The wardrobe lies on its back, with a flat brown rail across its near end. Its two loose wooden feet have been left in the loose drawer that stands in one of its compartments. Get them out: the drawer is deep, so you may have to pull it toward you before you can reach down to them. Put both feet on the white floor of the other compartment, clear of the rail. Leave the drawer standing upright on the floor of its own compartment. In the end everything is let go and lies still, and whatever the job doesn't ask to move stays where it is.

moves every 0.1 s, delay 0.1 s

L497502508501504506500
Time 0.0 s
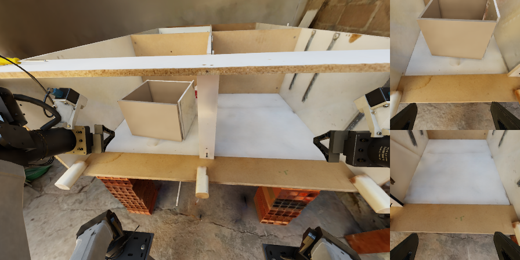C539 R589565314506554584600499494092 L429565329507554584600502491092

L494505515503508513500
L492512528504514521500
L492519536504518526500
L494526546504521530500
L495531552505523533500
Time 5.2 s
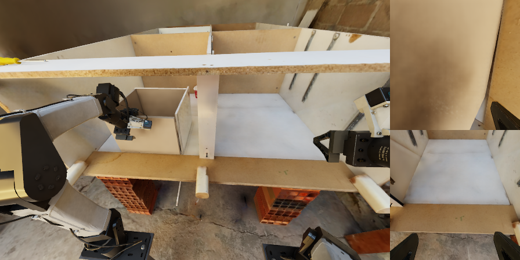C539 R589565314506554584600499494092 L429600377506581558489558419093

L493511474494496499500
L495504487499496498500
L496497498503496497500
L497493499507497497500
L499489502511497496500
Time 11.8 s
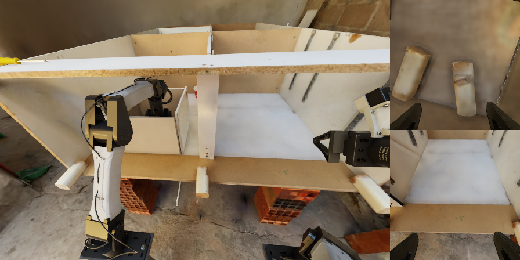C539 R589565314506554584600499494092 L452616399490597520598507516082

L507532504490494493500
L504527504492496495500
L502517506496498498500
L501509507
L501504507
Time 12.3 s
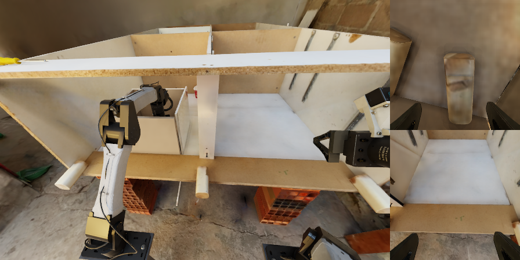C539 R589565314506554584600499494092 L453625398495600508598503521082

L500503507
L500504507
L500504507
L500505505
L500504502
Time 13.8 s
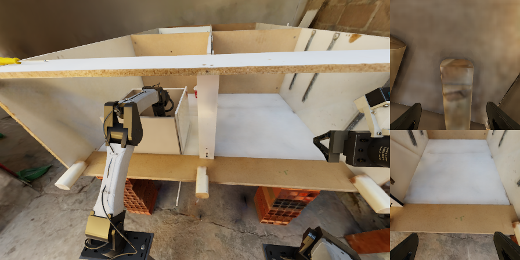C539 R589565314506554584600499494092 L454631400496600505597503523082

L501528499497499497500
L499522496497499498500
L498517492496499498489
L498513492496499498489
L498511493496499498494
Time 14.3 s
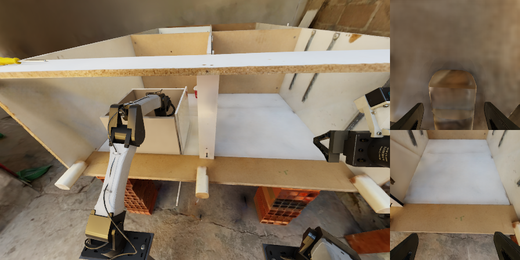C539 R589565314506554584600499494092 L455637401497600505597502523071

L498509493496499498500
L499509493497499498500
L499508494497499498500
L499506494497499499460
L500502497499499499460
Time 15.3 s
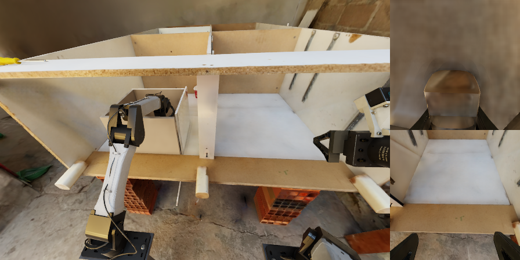C539 R589565314506554584600499494092 L454639400498600503597501524044

L500502497
L500502497
L500502497
L500502497
L500502497
L500502497
L500502497
L501492496498500499490
L502482494
L505470503502499495490
L509459516509498491490
L512450525515497485490
L514445525517496481490
L514434524521495476490
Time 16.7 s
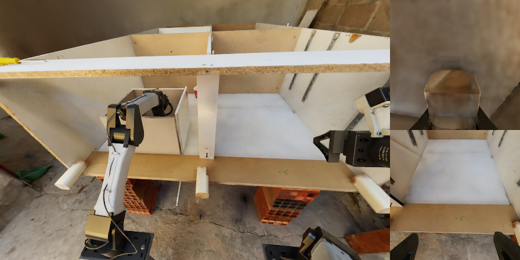C539 R589565314506554584600499494092 L456634400508600502596491527044

L514419523525494473490
L512412515525494472490
L512416509523495472490
L512426503520496472490
L513434500517497472490
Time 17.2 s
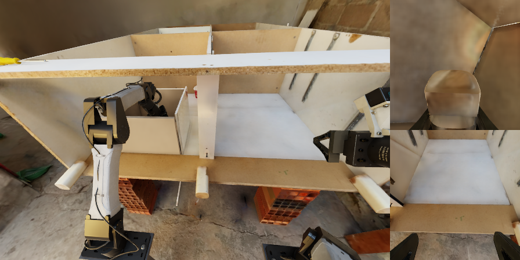C539 R589565314506554584600499494092 L458613409537587532584454529044

L512436497516497472490
L512434497517498473490
L511431494517498473490
L511429493518499473490
L510430490517499474490
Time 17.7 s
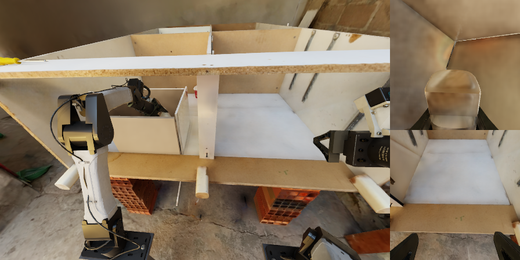C539 R589565314506554584600499494092 L459600411557564551563426523044

L509433488515500474490
L509435486513501476490
L508437485513502477490
R497502500499501502482 L508439484513502478490
R494504501498502504482 L508441482512502480490
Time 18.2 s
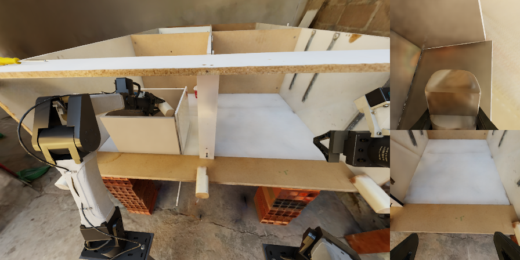C539 R588566314506554584600499494084 L459585411569535563538408509044

R487506503498501505491 L508444479510502481490
R483509504498500507500 L508445478509502482490
R477511505497498508500 L509446475509502483490
R472512507496496508500 L510447473509502485490
R468511509497495508500 L512452467508502487490
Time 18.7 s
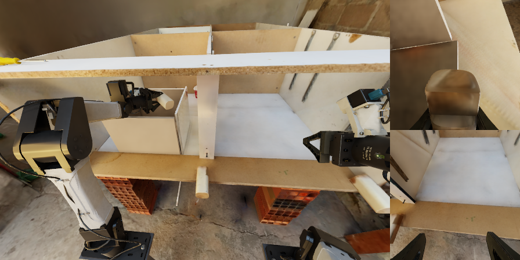C539 R579567316495555583600504504075 L461574407574514566519402499044

R468511509497496509500 L514455462508502489490
R466511510496497509500 L516462455506501492490
R464511510496497509500 L517467452505501495490
R460511512495497508500 L518474447504500498490
R458513514494498508500 L517478444504500500490
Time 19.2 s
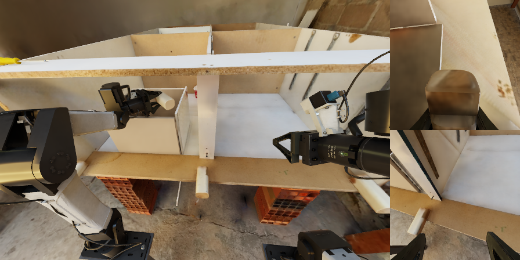C539 R557568319469553579595515527075 L465568390575504566507400498044

R448515515494497507500 L517486441502499502490
R441515514494497507500 L517491441501499504490
R434516511495496506500 L518498442500498506490
R431516509495497505500 L519502444501498508490
R433518505496497504500 L522509449500499509490
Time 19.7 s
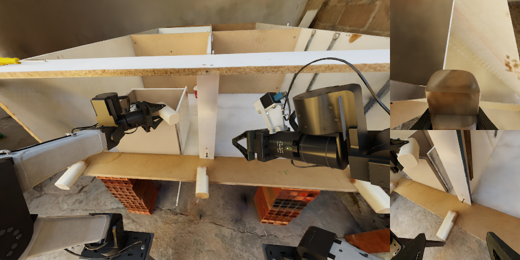C539 R528571323450552569586526544075 L473573364576516563511401512044

R437517503497498503500 L523514454500500510490
R447515501498499502500 L525518460499502510490
R455512501498500501500 L525518464499504509490
R466506501499501501500 L522511471501505507490
R473501501500501502500 L518506477502505506490
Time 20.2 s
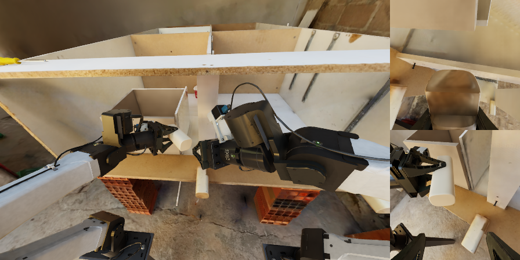C539 R504580322444555562582528549075 L485587346578533553523406523044

R484492503502502503500 L510496488505502503490
R491488504502502504500 L504490495506501502490
R496488505502503503500 L500487499507500501490
R496488505502502503500 L500485499507500500490
R496489505502502503500 L501484499508500500490
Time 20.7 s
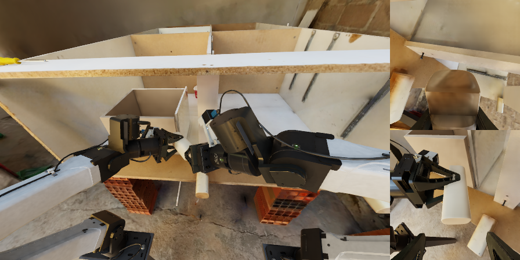C539 R500580322443555561582529550075 L487590343578537550527407525044

R496490504502502502500 L501484499508500500490
R498492503 L501486499507500500490
R499496502 L501489500505500500490
L501492501503500500490
L501493501
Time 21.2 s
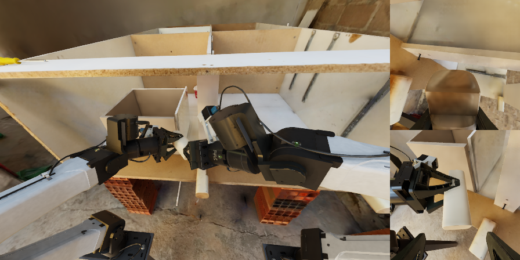C539 R500578323443553563582529549075 L487588342578535552528406521044

L500493501
L501493501
L501493501
L500494501
L500496501
hold
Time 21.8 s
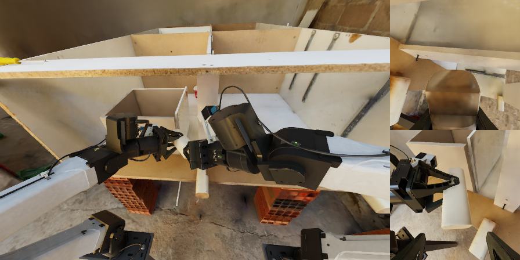C539 R500578323444553563582529549075 L487586342578534553527406519044

hold
hold
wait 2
R492506506500499501500
R483511513
R480522518
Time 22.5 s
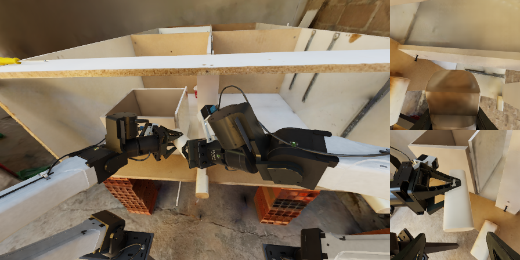C539 R498577324442551564582530549075 L487586342578533553527406519044

R480529520498499498500
R486526518
R491525515498499497500
R497518508499499497492
R501513504499499497492
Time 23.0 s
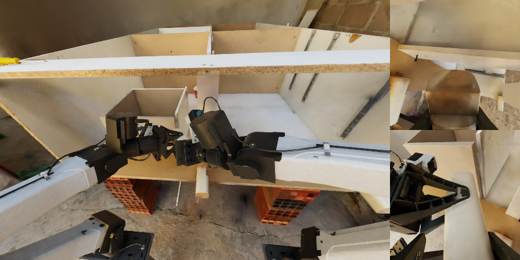C539 R489585331443551564582532548071 L487586342578533553527406519044

R503508501499498497500
R504508501499498497500
R504508501500499497500
R504508501
R503507501499499498460
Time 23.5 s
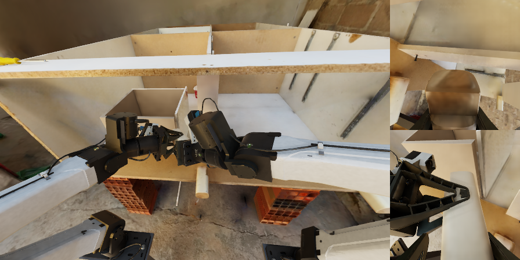C539 R489586331442551564582531549067 L488586342578533553527406519044

R503507500499499498460
R499506497499498499460
R499505496499498499460
R499505496499498499460
R499505497 L500501500500500500537
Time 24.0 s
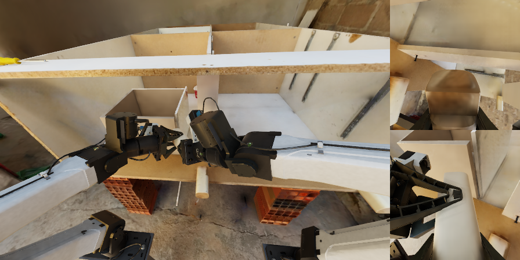C539 R490586333444552565583530548047 L487586342578533553527406519044

R499505497 L500501499500500500537
R499504497 L500501499500500500530
R501497501 L500502500
R502494503502502501490 L499502500
R502494503501502501490 L499502500
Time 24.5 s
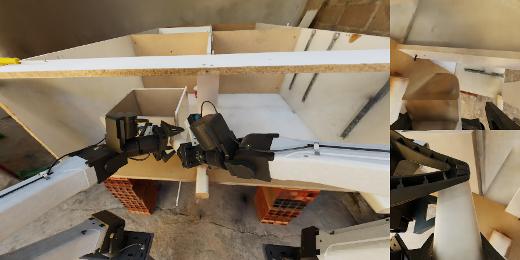C539 R490589331443554561581530550047 L488585342579533553527406519079

R502494503 L499502500
R509490497501503501490 L495500492499503500500
R515486490501503500490 L490498483499506500500
R526481485501503500490 L481492481502505500500
R531477482502502502490 L476486484506503500500
R543485486501503500490 L477482494510501501500
R552496491501503498490 L481480502513500502500
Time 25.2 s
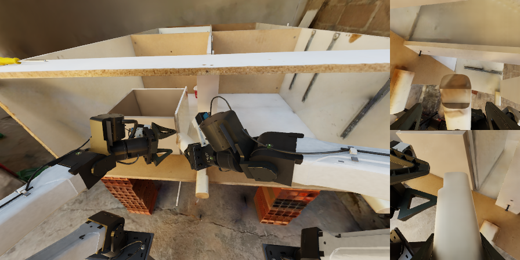C539 R498585326445556562583527549047 L480583338579532552527405518079

R562507501500506495490 L484477513518500504500
R567513507500507494490 L485475520522499505500
R563517513500507494490 L485470531527498506500
R558519517501506494490 L484470539529497507500
R552521524501505493490 L485477544527496508500
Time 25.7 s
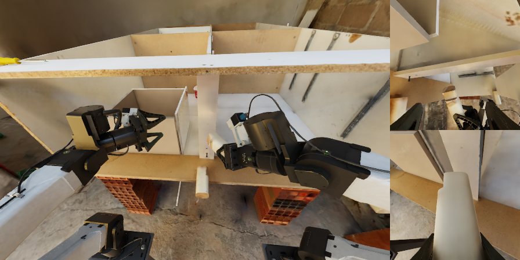C539 R528589330460559570591521535047 L473568347575512565530406484079

R547522529501505493490 L486480544525496509500
R547522541501505493490 L487483543523497509500
R548525550501506493490 L487482543524497510500
R551532556500506492490 L488485544523497511500
R551535557499506493490 L488490546521497512500
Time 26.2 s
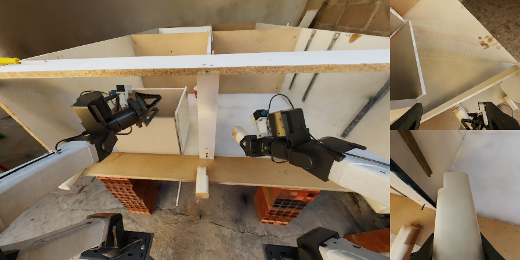C539 R552598350479560577598511518047 L468558367572494570539421453079

R550537558499505494490 L488496547517497513500
R549535559500504494490 L488501547514497514500
R546528559502503496490 L488508545511498515500
R543519561505503496490 L487513543509498517500
R538516558506502497490 L486521542504498518500
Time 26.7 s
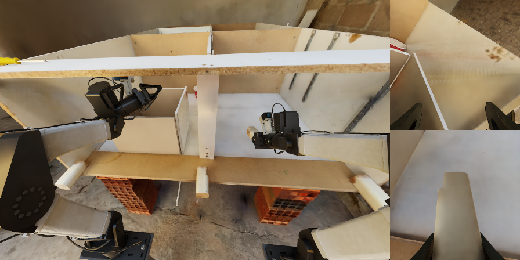C539 R575617373495564577600503505047 L464557386571493570552438441079

R535518554506502498490 L484526541500498519500
R531520546505501499490 L483529537497498519500
R528522542505501499490 L482530533497498518500
R521521535505501499490 L482529527496498518500
R516522531505500500490 L482529523495498517500
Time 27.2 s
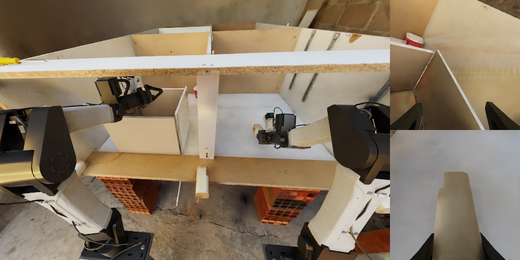C539 R588628389501561579600499500047 L459567399569513571564443448079

R509521522503499501490 L481528521494498517500
R506520517 L480528520494497517500
R503514513 L478529519493497518500
R501509512503499501490 L477531517492497519500
R501506508 L475532516491497520500
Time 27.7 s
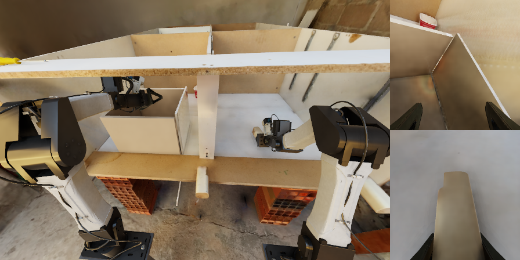C539 R591638395502559581600498499047 L454578404564538566575449457079

R501505506 L473534515490497520500
R501505505500499501534 L471536513489498521500
R501505504500499501534 L470538511488498521500
R501504504500499501527 L469540508486499522500
R501503504 L468541506485499523500
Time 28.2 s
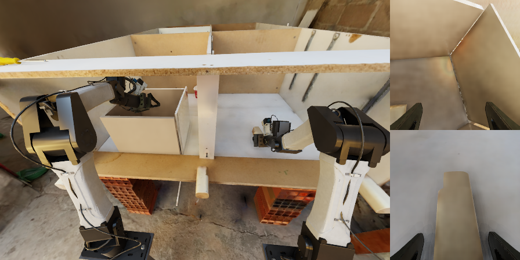C539 R591639396502559581600498499080 L447590406552564556585459467079

R500495498 L465543504484500524500
R500487492500499501500 L463545502483500524500
R500474483 L462548500482500525500
R500460476 L461549498481501525500
R500454477 L462551496480501524500
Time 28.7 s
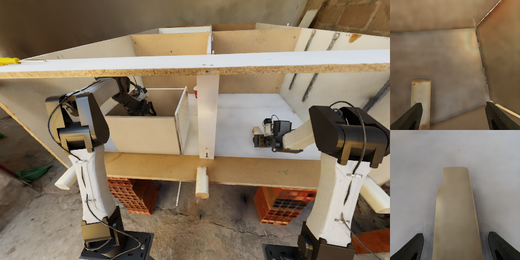C539 R591636393501561579600499500080 L437604405532588536594476474079

R500458480503500500500 L463552495480502524500
R499478484 L467551495482502521500
R498493486 L472549495483502518500
R498500489 L480542495486502514500
R498500489 L486537496488502510500
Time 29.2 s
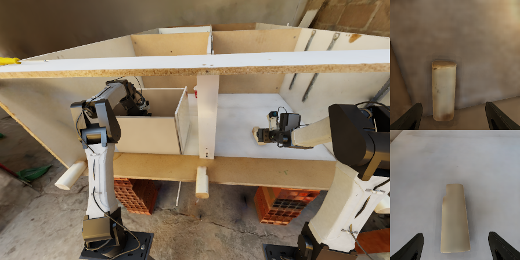C539 R591625390501558582600499500080 L426620403512598515597492476079

R499499490 L490526496492502506500
R498499490 L494518497494501504500
R499497493 L496512497496501503500
R500496496 L497512497496501502500
R500497498 L498513496496501502500
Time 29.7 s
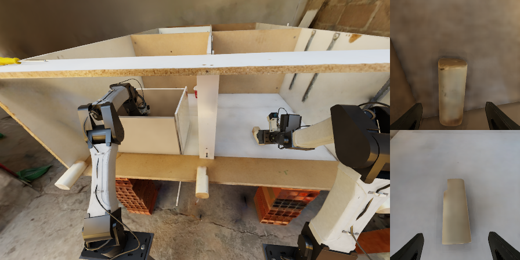C539 R591625388501558581600499500080 L424623404508599512597495475079

L498513496496501502500
L499512496496501501500
L499510496496501501500
L500506497
hold
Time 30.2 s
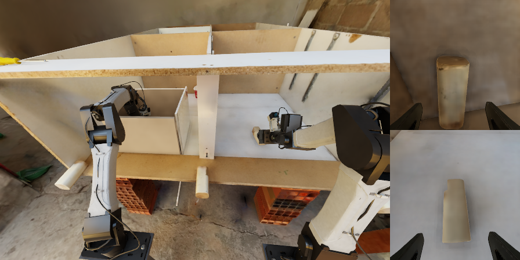C539 R591625388501558581600499500080 L424626402507599507597495475079

L501497502
L500496501
L500497500
L500498500
hold
L500498500
L500498500
hold
L500498500
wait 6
L497508500498501503500
L494518500496503506500
L496529502496504505500
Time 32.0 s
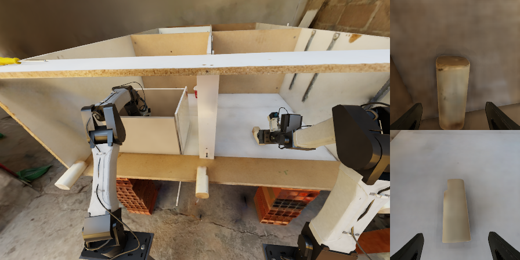C539 R591625388501558581600499500080 L424627402506600507596496474080

L498540502495503504500
L500542499495502502500
L501541492493501501500
L501532491493501500491
L501524492494501500491
